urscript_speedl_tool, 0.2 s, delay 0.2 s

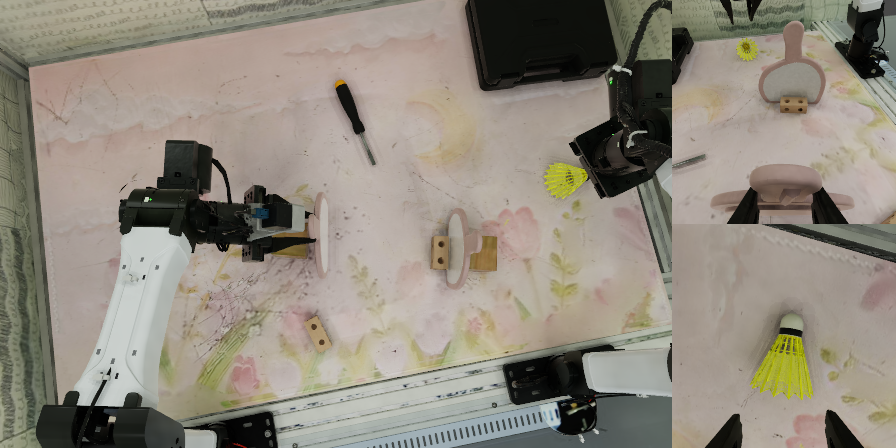R 422 716 202, 22 97 13, 45 1 -90, 50. L -42 654 91, 92 40 0, -1 1 -100, 32. Camera 832, 0 99 15, 100 0 0

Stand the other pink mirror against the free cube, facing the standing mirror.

speedl(in_tool([0.017, 0.004, 0.018, -0.05, 0.03, 0.17]), a=5) # right
rq_move(117) # right
speedl(in_tool([-0.027, -0.002, 0.015, -0.06, -0.11, 0.04]), a=5) # left
rq_move(255) # left
